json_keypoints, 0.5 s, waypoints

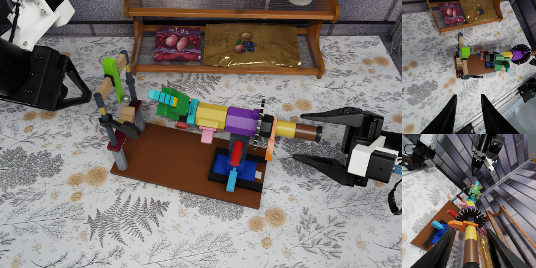R 248 -165 197, 24 97 -3, 64 -13 75, 60. L 277 174 268, 40 -39 -83, -40 -89 23, 44. Camera -30 4 590, 59 -2 -81, -2 -100 1
{"right": {"points": [219.8, -281.1, 201.4, 222.7, -159.4, 167.1, 274.2, -169.9, 227.4]}, "left": {"points": [228.8, 220.7, 366.8, 264.4, 145.3, 274.9, 289.8, 201.8, 260.4]}}

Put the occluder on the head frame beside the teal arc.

{"right": {"points": [247.0, -287.6, 179.6, 251.7, -166.0, 144.9, 304.4, -177.6, 204.5]}, "left": {"points": [228.7, 220.9, 366.7, 264.4, 145.4, 274.9, 289.8, 201.6, 260.4]}}
